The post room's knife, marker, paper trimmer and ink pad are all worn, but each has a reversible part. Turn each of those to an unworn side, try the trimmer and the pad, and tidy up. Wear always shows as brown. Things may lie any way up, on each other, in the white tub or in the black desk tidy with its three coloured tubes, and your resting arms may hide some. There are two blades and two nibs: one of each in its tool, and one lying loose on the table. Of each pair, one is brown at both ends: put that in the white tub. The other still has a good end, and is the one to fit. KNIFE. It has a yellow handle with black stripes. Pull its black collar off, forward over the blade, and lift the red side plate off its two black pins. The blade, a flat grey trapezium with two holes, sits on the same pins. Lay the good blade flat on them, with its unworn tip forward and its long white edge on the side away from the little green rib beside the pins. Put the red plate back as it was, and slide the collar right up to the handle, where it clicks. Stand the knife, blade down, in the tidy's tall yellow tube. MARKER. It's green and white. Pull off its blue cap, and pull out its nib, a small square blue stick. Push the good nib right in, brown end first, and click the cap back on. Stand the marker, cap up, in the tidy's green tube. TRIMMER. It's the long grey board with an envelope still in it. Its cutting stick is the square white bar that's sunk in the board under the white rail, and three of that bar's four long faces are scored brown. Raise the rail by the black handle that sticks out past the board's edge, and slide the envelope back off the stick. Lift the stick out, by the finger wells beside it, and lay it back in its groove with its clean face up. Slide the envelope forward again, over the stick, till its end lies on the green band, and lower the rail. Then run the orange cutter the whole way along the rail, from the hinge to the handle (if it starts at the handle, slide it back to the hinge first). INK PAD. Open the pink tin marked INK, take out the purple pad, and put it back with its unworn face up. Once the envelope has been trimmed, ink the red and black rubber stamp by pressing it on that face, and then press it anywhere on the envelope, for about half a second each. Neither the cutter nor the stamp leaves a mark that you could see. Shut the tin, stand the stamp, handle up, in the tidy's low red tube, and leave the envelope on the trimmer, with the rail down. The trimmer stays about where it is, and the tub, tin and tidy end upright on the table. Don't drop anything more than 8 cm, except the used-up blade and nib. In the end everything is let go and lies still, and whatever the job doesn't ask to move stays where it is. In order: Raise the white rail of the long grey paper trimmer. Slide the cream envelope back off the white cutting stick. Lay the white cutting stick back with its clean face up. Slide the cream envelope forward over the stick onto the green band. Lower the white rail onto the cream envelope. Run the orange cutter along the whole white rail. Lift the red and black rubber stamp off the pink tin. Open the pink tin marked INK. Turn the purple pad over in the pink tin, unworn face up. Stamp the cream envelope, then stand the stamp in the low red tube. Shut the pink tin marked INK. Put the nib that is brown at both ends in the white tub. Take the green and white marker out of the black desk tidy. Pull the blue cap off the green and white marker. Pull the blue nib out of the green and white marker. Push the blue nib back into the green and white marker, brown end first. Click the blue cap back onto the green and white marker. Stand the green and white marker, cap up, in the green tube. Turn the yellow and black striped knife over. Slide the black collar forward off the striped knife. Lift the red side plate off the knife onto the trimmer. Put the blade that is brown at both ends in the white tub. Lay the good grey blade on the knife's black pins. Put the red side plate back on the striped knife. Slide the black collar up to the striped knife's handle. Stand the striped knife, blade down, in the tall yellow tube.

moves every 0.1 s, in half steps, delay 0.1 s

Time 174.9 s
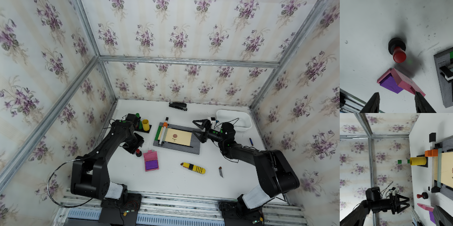C549 R534672374416512552510599493088 L455695349515599504556488582047

L493498515473476470500
L493502515475476470500
L497504514475476472500
L503500510482482478500
L509502507486488481500
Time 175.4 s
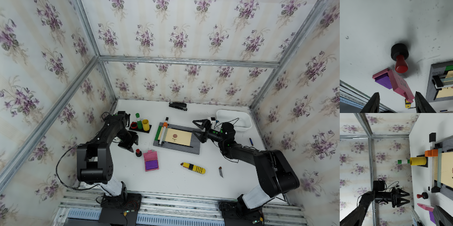C549 R534672374416512552510599493088 L450697353529595493538495592047

L510504503489490485500
L509508505491492487500
L509510505491490487500
L507510507491490487500
L507512507491492489500
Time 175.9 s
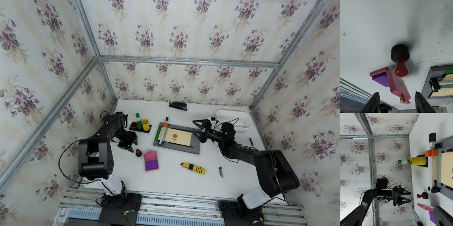C549 R534672374416512552510599493088 L450699353536593490532498595047

L509510507493494491500
L509504505495496492500
L509500505497498494500
L508500503497498494500
L508500503497498494500
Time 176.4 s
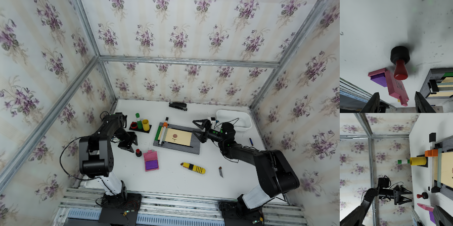C549 R534672374416512552510599493088 L450700354538592489529499596047

L508500503497498494500
L506500503
L504498504
L502496504
L500496502
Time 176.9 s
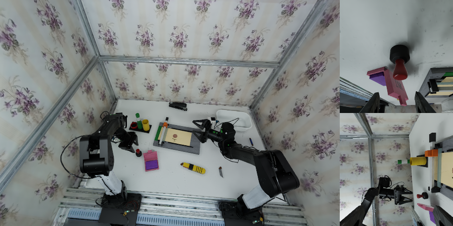C549 R534672374416512552510599493088 L451701354540591488528500596047

L500496500
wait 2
L506520497500504500500
L512542497
L514554497500506500500
L514560497
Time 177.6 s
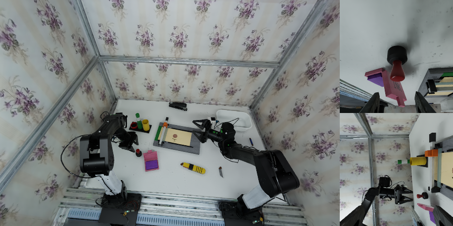C549 R534672374416512552510599493088 L451702355540591489528499596047

L510550501
L506540503
L504528500
L506518497
L506514495
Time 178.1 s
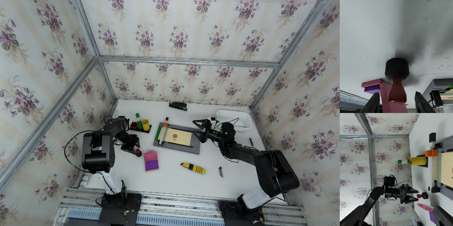C549 R534672374416512552510599493088 L452709355540591488529499596047

L505512493
L505512491
L505512491
L505510491498502500492
L504506496498502500492
